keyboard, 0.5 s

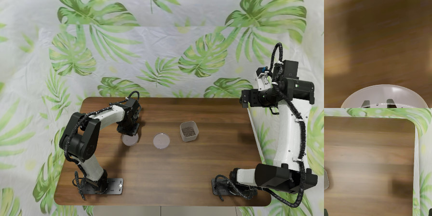R 362 612 422, -2 88 47, 100 1 2, 94. L -187 904 410, 0 100 0, 96 0 -28, 16. Camera 919, -1 84 54, 100 2 0

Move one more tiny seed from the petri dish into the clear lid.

L> r1 w1 i1 x16
